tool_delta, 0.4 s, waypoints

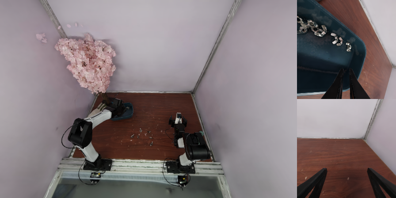R 245 820 456, 16 22 96, 99 -7 -15, 93. L -243 832 545, 14 80 58, 70 -50 51, 15. Camera 930, -1 77 63, 100 1 0

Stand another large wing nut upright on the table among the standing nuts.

R500500500500500500500 L552501519505513498501
